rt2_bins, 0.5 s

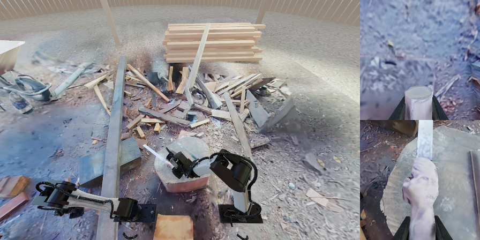R 245 75 269, 31 49 -81, 82 -57 -3, 30. L 35 702 83, -4 29 -96, 96 28 4, 29. Camera -107 22 1157, 66 2 -75, 1 -100 -2

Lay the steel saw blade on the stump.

0 138 84 131 123 130 133 255 127 130 135 137 130 128 255
